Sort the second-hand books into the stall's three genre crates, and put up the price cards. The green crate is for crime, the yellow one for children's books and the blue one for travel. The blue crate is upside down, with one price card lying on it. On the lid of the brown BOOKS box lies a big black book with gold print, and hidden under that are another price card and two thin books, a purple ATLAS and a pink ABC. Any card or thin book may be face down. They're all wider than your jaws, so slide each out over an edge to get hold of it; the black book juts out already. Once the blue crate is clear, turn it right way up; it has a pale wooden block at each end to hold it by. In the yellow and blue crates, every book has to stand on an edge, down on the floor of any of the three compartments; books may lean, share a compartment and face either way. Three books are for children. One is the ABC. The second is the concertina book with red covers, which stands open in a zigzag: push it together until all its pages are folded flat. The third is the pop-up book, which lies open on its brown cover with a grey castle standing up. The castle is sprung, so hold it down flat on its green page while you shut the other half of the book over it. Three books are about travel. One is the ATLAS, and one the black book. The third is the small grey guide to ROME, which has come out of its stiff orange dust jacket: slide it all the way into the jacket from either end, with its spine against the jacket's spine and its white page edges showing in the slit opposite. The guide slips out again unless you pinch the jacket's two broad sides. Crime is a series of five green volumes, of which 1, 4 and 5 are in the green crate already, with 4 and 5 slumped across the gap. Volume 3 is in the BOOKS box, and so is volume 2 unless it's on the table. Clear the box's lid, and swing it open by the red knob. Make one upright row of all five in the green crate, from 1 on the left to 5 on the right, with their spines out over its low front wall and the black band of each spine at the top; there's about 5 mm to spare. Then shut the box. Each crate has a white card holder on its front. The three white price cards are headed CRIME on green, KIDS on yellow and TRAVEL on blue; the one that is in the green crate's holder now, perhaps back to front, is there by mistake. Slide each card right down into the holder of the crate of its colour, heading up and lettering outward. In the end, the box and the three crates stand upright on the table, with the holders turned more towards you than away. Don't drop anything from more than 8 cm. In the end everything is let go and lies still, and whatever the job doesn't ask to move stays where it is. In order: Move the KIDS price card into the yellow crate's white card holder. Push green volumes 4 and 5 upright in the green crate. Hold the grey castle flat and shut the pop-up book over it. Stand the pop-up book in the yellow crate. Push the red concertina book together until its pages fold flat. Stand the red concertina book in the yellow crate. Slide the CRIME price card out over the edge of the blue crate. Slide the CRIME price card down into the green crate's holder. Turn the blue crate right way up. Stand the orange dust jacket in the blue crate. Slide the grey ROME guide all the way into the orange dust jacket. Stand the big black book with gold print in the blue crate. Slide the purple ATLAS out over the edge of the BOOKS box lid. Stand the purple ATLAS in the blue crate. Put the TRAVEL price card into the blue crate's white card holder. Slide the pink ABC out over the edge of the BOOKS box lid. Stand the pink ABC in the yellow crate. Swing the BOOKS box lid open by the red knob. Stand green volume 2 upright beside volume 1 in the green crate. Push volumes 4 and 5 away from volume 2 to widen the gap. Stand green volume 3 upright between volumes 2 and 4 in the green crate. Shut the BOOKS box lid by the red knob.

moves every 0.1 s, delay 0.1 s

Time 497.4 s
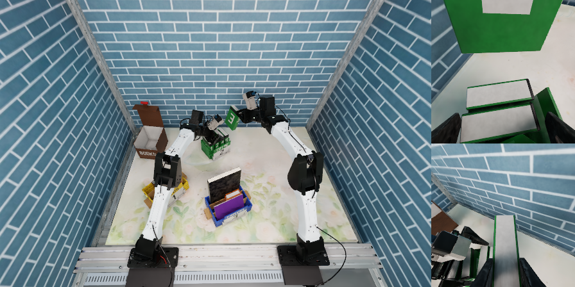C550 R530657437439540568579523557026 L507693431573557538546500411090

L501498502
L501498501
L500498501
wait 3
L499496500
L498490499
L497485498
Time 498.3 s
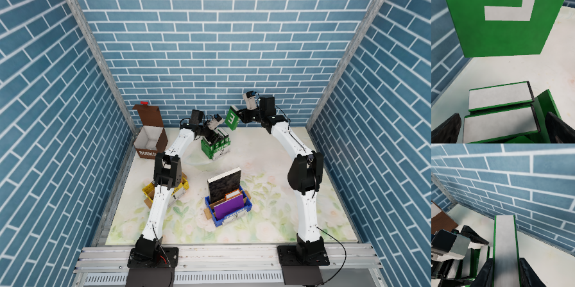C550 R530657437439540568579523557026 L507691431573556539547501411090

L497485496
L495491494497499502500
L494496493496498502500
L493500492495496503500
L492500491495495504500
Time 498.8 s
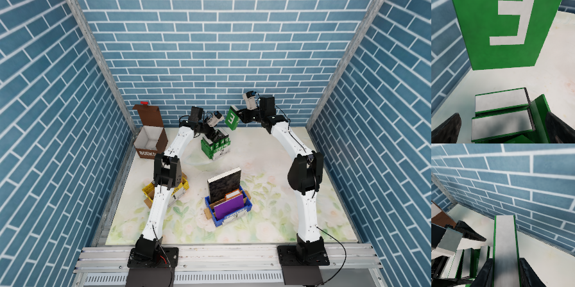C550 R530657437439540568579523557026 L507687431573555540547502412090

L490498490495493505500
L489494491497492505500
L488492492497492505500
L489491493498492505500
L490492494499492505500
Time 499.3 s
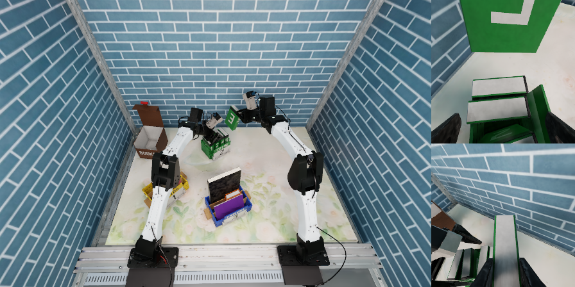C550 R530657437439540568579523557026 L504688428568561541552498415090

L489495493498492506500
L490495493498492506500
L491494493498492505500
L490495491497491505500
L490494491497491505500
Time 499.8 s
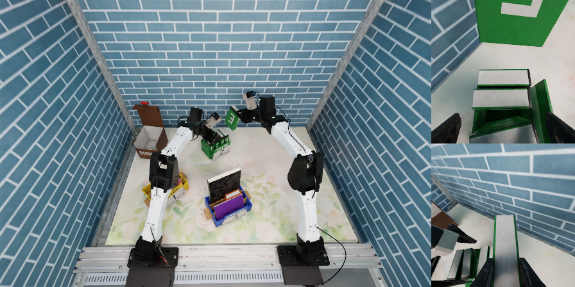C550 R530657437439540568579523557026 L501688427562565544559498419090

L490494491498492506500
L490494492498492506500
L490496491497493505500
L490497491497493505500
L492498491497495504500
